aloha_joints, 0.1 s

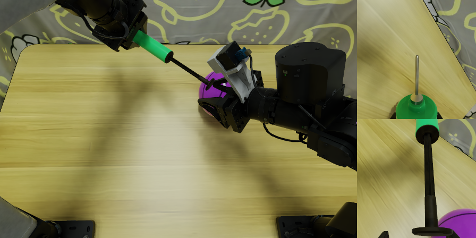R joints 39 71 42 -6 -12 -7, 273 -48 174, 51 67 -55, 79 -61 -1, 52. L joints -23 107 100 -56 8 -75, 412 107 188, 35 -30 -89, 68 -57 46, 30. Camera 56 33 551, 39 -3 -92, -2 -100 3
[-0.410, 1.875, 1.750, -0.981, 0.139, -1.316, 0.31, 0.675, 1.238, 0.740, -0.096, -0.202, -0.126, 0.55]

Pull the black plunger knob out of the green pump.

[-0.410, 1.880, 1.755, -0.985, 0.137, -1.317, 0.18, 0.679, 1.285, 0.782, -0.040, -0.178, -0.105, 0.54]
